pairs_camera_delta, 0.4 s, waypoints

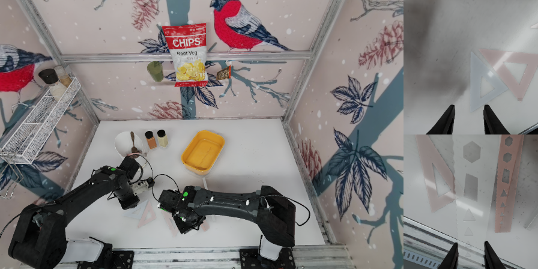R -47 348 777, -4 63 77, 86 -37 35, 31. L -296 286 855, 0 61 79, 55 66 -51, 34. Camera 892, -1 -65 -76

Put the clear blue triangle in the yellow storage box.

R: position x=+14 y=-7 z=-15 rotation rx=-0.8 ry=+2.6 rz=-1.6 grip=-31 | L: position x=-2 y=+6 z=-7 rotation rx=-2.0 ry=-0.2 rz=-0.4 grip=-1
